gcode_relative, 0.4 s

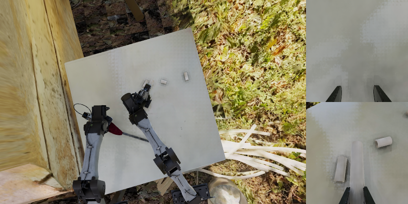R 622 -101 53, 66 -47 -59, -61 -79 -6, 17. L 490 175 47, 15 14 -98, 79 -62 3, 44. Camera 396 -93 1056, 15 -3 -99, -20 -98 0

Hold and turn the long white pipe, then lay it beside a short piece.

T1 G91 G1 X-0.5 Y-0.6 Z-7.3 A-0.1 B0.5 C-0.2 S0.0
T2 G91 G1 X-0.8 Y0.8 Z-7.3 A0.0 B-0.4 C-0.2 S56.8
